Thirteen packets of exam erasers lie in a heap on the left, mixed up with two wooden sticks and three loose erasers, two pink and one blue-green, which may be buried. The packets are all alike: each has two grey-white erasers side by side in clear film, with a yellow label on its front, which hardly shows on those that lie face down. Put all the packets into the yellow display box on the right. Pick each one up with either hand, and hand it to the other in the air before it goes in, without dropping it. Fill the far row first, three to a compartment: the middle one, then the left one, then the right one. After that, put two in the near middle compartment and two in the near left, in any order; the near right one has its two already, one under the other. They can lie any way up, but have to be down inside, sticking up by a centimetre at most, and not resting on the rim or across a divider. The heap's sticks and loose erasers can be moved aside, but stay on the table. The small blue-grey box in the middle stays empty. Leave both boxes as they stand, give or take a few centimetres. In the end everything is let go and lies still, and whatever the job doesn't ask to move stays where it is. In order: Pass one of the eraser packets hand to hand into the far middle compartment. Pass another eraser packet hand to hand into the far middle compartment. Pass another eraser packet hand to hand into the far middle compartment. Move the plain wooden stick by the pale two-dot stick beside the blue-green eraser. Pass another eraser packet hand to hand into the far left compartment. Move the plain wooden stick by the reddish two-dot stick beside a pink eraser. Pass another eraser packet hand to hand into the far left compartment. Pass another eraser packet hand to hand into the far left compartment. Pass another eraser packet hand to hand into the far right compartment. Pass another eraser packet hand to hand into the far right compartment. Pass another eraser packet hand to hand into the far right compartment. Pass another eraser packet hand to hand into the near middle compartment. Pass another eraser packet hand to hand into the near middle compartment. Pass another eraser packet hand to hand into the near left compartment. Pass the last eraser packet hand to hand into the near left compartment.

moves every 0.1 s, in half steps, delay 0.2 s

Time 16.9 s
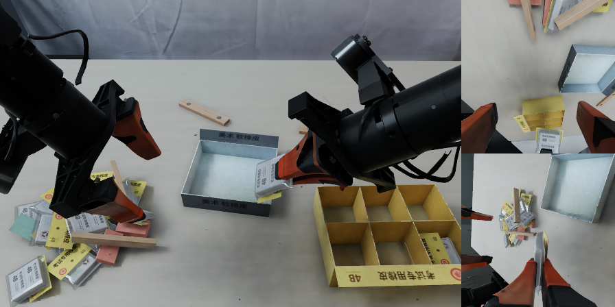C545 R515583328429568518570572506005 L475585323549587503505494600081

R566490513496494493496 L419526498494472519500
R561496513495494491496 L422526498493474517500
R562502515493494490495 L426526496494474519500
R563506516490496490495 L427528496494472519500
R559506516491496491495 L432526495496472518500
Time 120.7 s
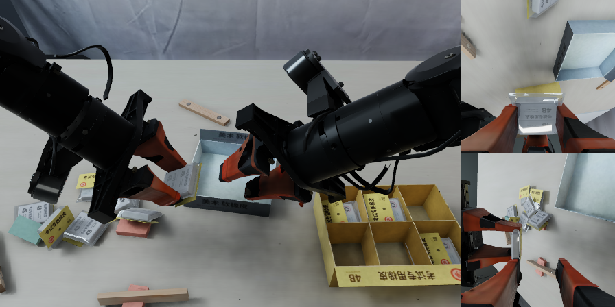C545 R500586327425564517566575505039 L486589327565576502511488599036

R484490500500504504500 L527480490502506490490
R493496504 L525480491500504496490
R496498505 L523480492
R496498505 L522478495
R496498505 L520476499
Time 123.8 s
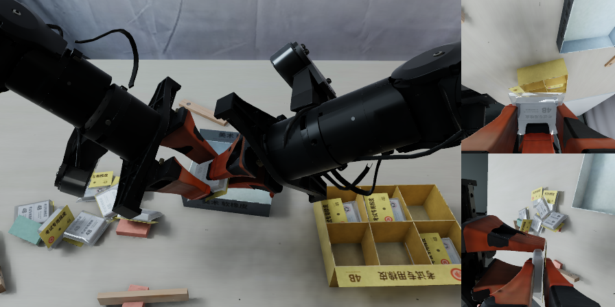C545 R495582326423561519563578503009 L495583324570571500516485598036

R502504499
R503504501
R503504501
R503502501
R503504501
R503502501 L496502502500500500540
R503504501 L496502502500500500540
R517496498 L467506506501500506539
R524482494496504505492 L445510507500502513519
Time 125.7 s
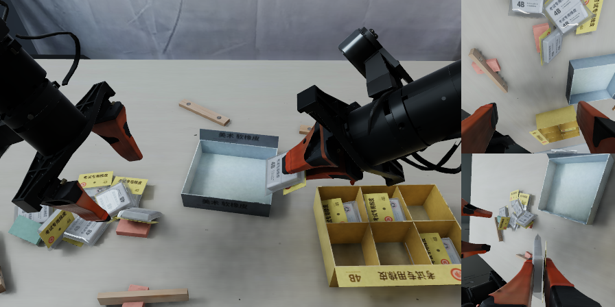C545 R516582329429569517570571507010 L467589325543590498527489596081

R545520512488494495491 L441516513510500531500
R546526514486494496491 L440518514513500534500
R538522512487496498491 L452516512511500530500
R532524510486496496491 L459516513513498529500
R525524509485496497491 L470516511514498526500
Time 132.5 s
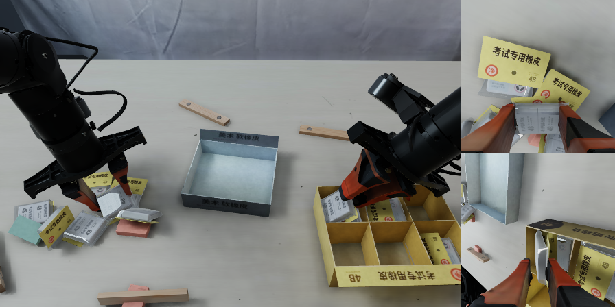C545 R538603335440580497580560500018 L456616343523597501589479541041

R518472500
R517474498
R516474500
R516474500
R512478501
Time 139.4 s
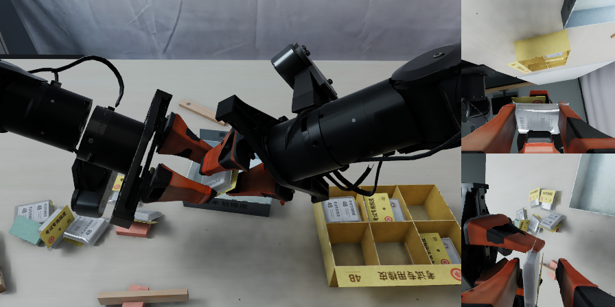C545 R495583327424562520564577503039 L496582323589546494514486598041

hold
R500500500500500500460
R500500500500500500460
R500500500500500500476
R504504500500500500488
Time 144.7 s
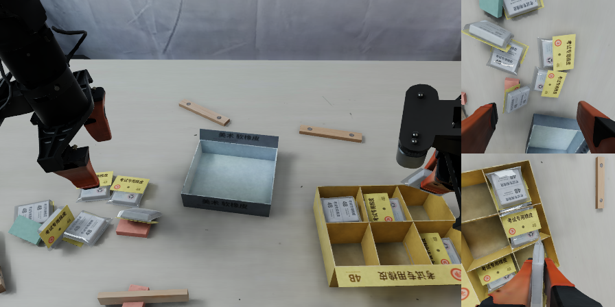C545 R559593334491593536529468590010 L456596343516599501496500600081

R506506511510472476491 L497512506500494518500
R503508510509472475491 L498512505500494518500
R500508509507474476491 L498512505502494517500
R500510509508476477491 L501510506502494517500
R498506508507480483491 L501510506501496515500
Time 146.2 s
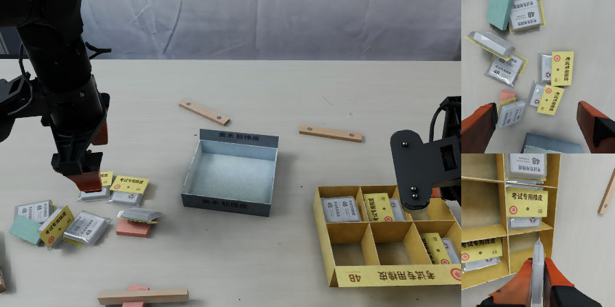C545 R562598335503591542497458591010 L455599344498600501488499599081

hold
hold
hold
hold
R501500502 L483518518502500499478
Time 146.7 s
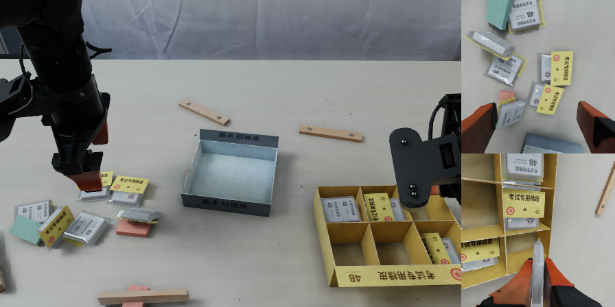C545 R561597335503590543497457590010 L455599344498600501488499599081

R498500505 L466534534502500499478
R498514505502502499491 L461556537502502499489
R499524503 L463562533
R498524501 L476550519
R499536498 L486544508
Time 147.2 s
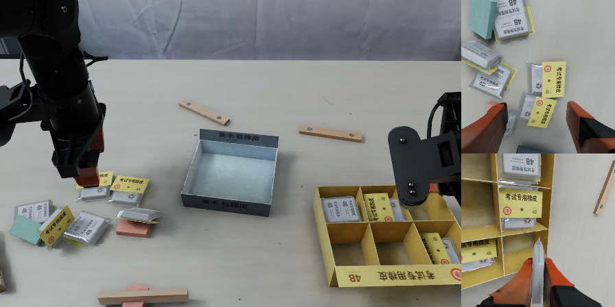C545 R562598337503590544497456590010 L452605348498600502488498599060

R498542496 L491538500
R498544496 L491536500
R498540496 L493532499
R498526496 L493520499
R496520497 L494518497
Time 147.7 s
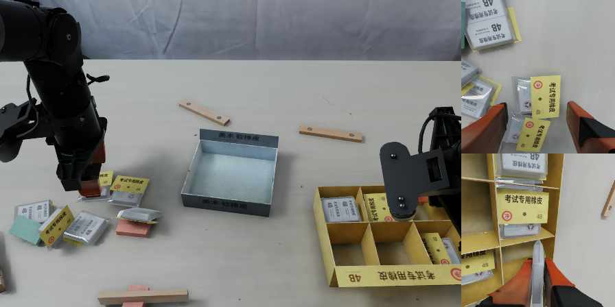C545 R561603337504590544497456590011 L450613350498600502489497599060

R496520497 L494518497
R496522497 L494522497
R498524496 L494522497
R498524496 L494522497
R498522496 L494520497
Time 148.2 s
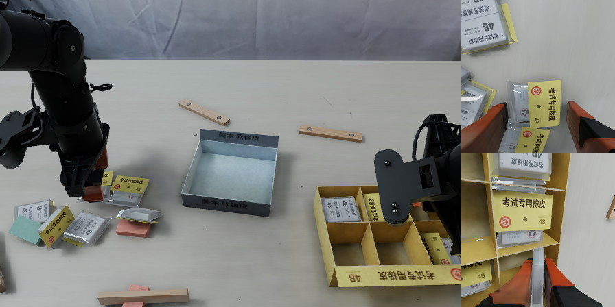C545 R561607339504589545497456590011 L450617351498600503489497599060

R497516495 L493514495
R498510492 L493508495
R498508492 L493506495
R500508491 L493506495
R500508491 L493506495
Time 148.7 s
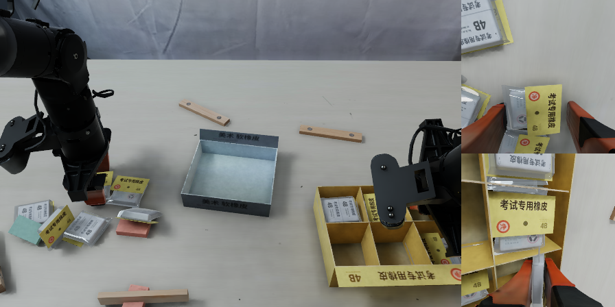C545 R561610339504589545497455589011 L450619352498600503489497599060

R498506492 L495504496
R497504495 L498502496
R499502498 L498502496
hold
hold
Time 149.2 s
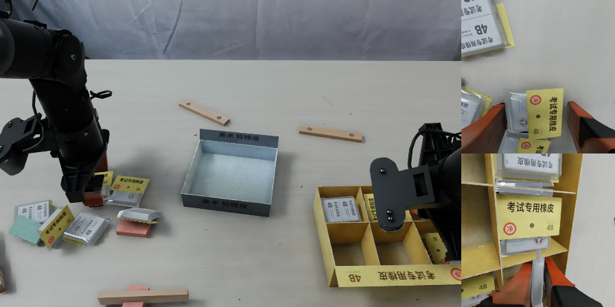C545 R561610338504590544498456590011 L449619351498600502489497599060

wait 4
R500498500501498502514 L499502498498500501460
R502498499501498502508 L499502498498500501460
R501484493 L499500503500500500460
R501472486 L500500504502500499460
R502462483 L500500504502500499460
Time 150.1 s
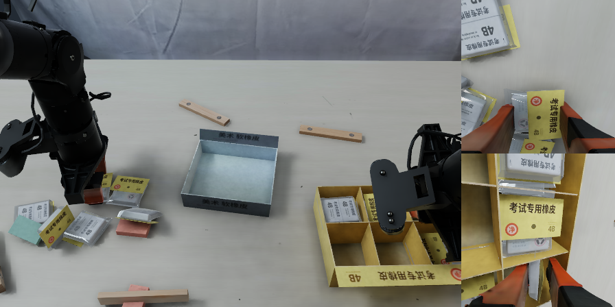C545 R561611338503590544496456590019 L449619350499600501489499599042

R503462480 L500500504502500499460
R503466480 L500500504
R502470483 L500500504
R500474487 L500500504
R499476489 L502500504
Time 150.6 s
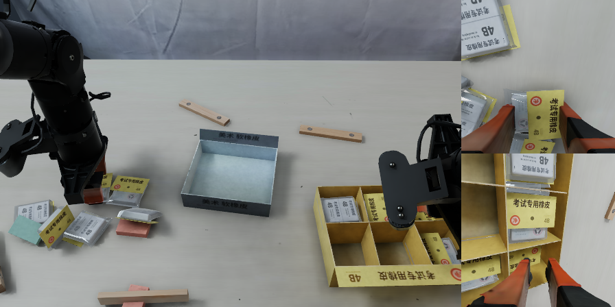C545 R561604336503589545496455589018 L449619350499600501489499599041

R498476492
R498474492
R497474495
R495480496
R496484497
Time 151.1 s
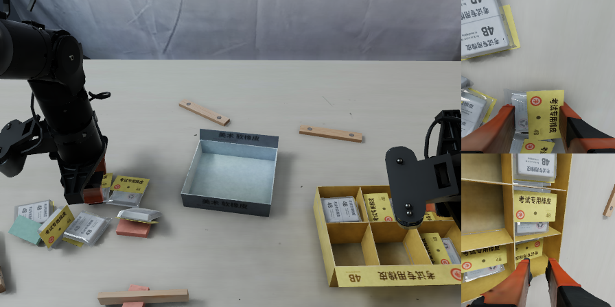C545 R561601333503590544497456590018 L449619350499600501489499599041

R496488500
R496490500
R496490502
R496490502
R496492502
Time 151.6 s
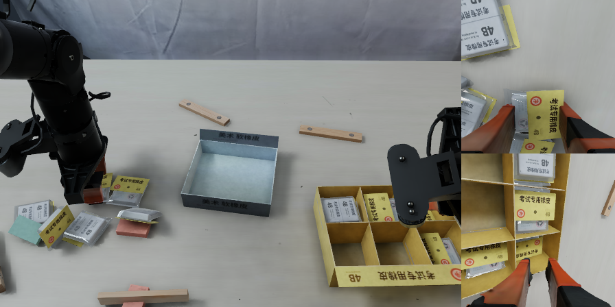C545 R561600333503590544497456590018 L449619350499600501489499599041

R497494499
hold
hold
hold
hold
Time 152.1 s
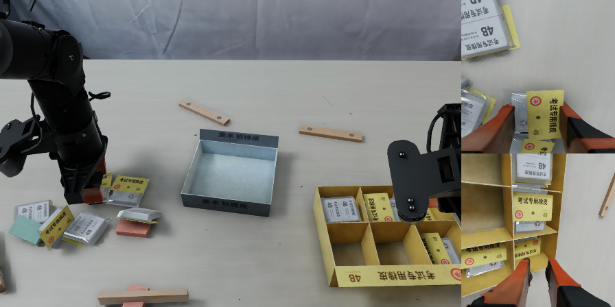C545 R561599333503590544497456590018 L449619350499600501489499599042

R478494498496510509522 L503482501
R457490496494520519522 L504464500
R445488495492528527510 L511450494500502496490
R446490492490532532500 L517438493501504493490
R446492492487534536500 L525432487500506487490
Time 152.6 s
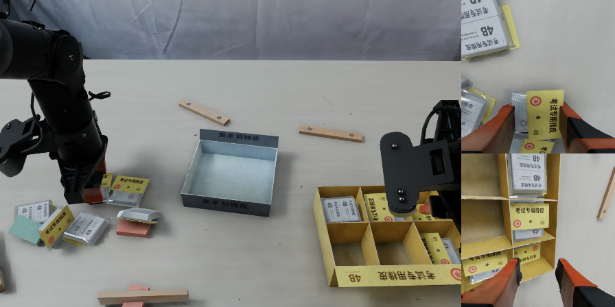C545 R557597333500590543504457590039 L449619350499600501489499599042

R445494491487536536500 L531434481500508484490
R442494490485534535500 L535438477501510481490
R443498492484534534500 L538442473500510479490
R441498491482534534500 L541448467499510480490
R439500492482534534500 L544452463499510480490
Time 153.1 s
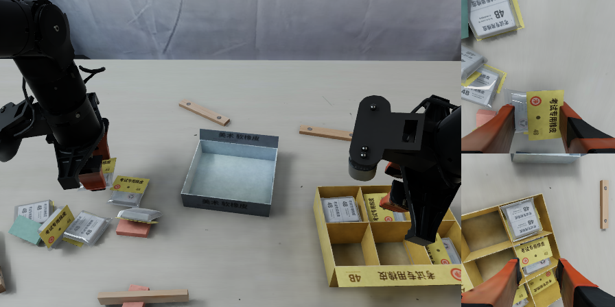C545 R545594332487592538533468589040 L453609349508600503494498600042

R439500492481534533500 L547454461499510480490
R439500492479534534500 L549456460501510481490
R441500491479532534500 L553458458501512481490
R442500492479532534500 L557460458501512481490
R440500493477532533500 L561462461503512480490
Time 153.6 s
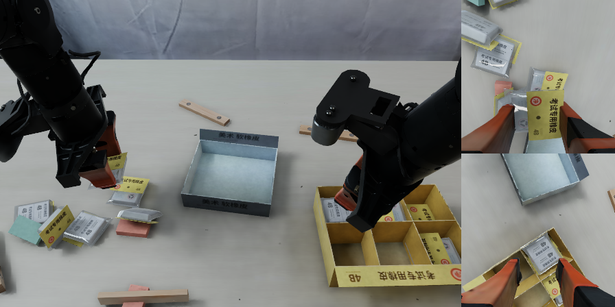C545 R533592331474591532558488581040 L460603344521598503498498600042

R440498493477532533500 L561462461503512480490
R440498493477532533500 L561462461503512480490
R442498492477530533500 L560464464505512479490
R444496493474530532500 L560464464505512479490
R445496495474530532500 L560464464505512479490
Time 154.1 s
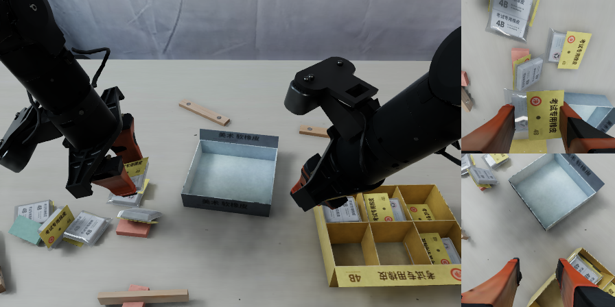C545 R520591329459587527574514566040 L470598337532595502504497600042

R445494495474528532500 L559464466505512479490
R447496494472528533500 L559466466507512478490
R450494495472528533500 L556466468507512478490
R452494496472528533500 L556466468507512478490
R457492496471526531500 L552464470507510478490
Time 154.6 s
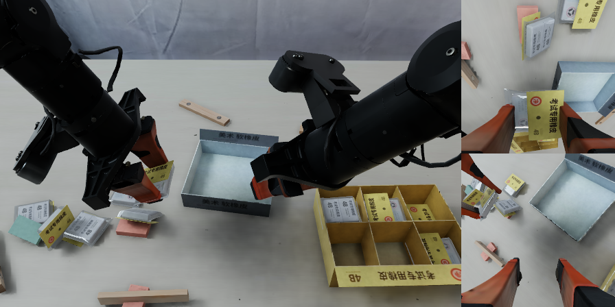C545 R509589328445580523579541546040 L479594331544590502510493599042

R459492495471526531500 L549464474507510478490
R463492495469524532500 L550460475508510480490
R466492495470522529500 L549460476507510483490
R478500493477516521500 L539464479504508486490
R486504494481512515500 L534466482502506492490
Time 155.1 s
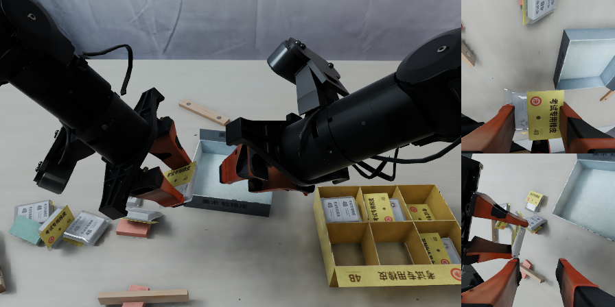C545 R500585328432569522573564523040 L487591328555584503513488598042

R489506492483508511500 L532468483502504495490
R491506491486506508500 L532464483502504495490
R494508492486504508500 L529462487
R494508492488504507500 L526462489
R494508492488504507500 L526464489
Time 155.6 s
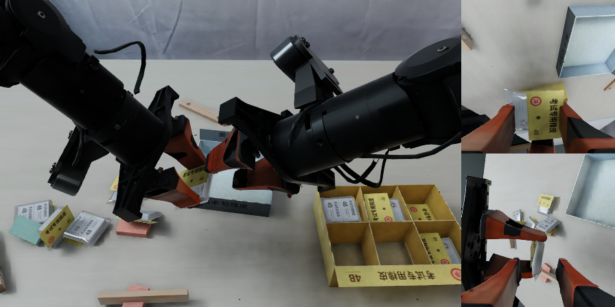C545 R497583328426564522567574511040 L492589326557582502515487598042

R494508494488506507500 L525466487
R496510493488504504500 L523468488
R498512492491502500500 L518470488
R501514493493500499500 L513472491
R501514493493500499500 L512474489
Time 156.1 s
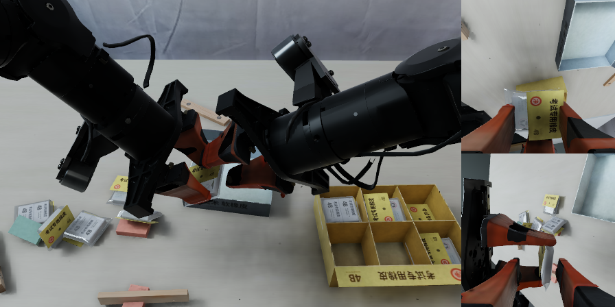C545 R495581328424561522563577506040 L495587325558582503514487598042

R502514495 L510476490
R502514495 L510476490
R503514496 L510476490
R503510496 L510480493
R503506496 L505488493
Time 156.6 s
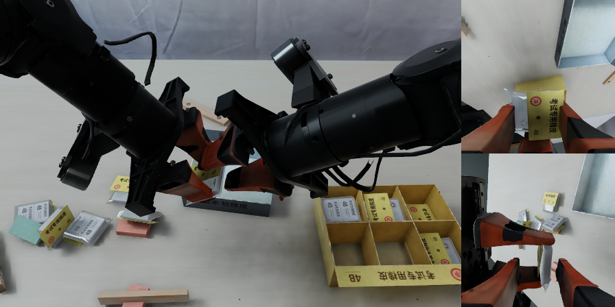C545 R495582327424561521563577504040 L495585325558581503514486598042

L503494494
L500498496
hold
hold
hold
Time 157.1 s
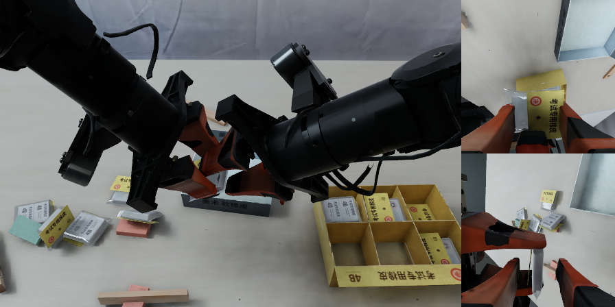C545 R495583327424562520564577503040 L496583325559581503515485598042

hold
R501500502502500499460
R501500502502500499460
R501500502500500500476
R504504503502500499489
R504504503502500499491
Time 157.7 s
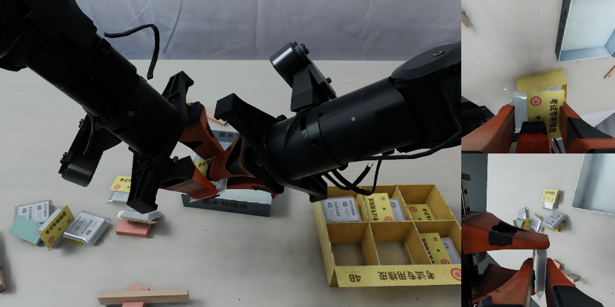C545 R495583326423561519563578504011 L496583324559581503516485598042

R504504503502500499491
R502502504502500499491
R502502504
R503502501
R501502502
R501502502
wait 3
L500502500500500500540
L498502501500500500540
R526490498 L478504505501500502534
R549472494 L459506508501502502514
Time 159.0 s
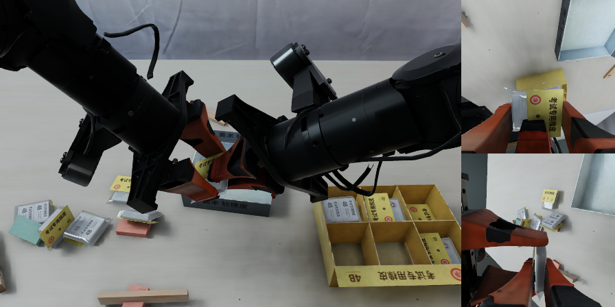C545 R495583326424562520564577505010 L496583324559581503515485598057

R562468492505496493491 L453508509506510506500
R559468491512490484491 L456510507508516511500
R552476491518484474491 L461512507510520515500
R549480494521482471491 L462512509513522516500
R547482500524482469491 L463510515513522516500
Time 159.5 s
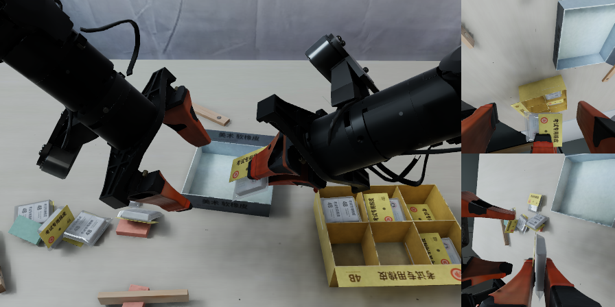C545 R507582327429567521570570511010 L490584326556583503521483596081

R549482503524482469491 L463512515513522516500
R550484505524482469491 L461514516513522516500
R553486506524480469491 L461520516510522515500
R554488508525478466491 L462522518510522515500
R554490508525478466491 L462522518508522516500
